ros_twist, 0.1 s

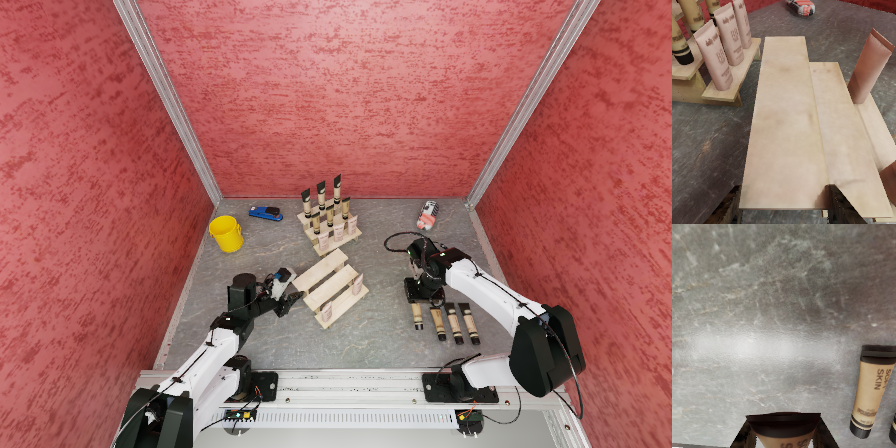R 226 -204 98, 5 7 -100, 4 -100 -7, 34. L 251 166 118, 59 -68 -43, -75 -66 0, 51. Camera -120 50 894, 63 -1 -78, 0 -100 1

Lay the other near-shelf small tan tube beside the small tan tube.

right_twist: {linear: {x: 0.016, y: -0.065, z: -0.087}, angular: {x: -0.16, y: 0.42, z: -0.17}}
right_gripper: {position: 0.024}
left_twist: {linear: {x: 0.000, y: 0.000, z: 0.000}, angular: {x: 0.00, y: 0.00, z: 0.00}}
left_gripper: {position: 0.044}
